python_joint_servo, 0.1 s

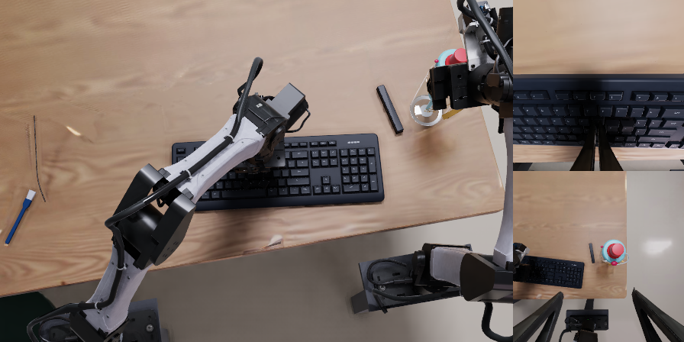R joints -13 77 98 -84 -5 -12, 275 -358 311, 47 -1 -88, 0 -100 1, 92. L joints -51 132 107 -67 -2 -44, 279 -27 34, 2 4 -100, -13 -99 -4, 2. Camera -75 27 1185, 28 -4 -96, -17 -99 0
right.servo_j([-0.223, 1.347, 1.714, -1.463, -0.084, -0.203])
right.gripper.move(0.092)
left.servo_j([-0.898, 2.295, 1.867, -1.167, -0.029, -0.765])
left.gripper.move(0.002)

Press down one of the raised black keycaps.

left.servo_j([-0.899, 2.228, 1.900, -1.204, -0.031, -0.774])
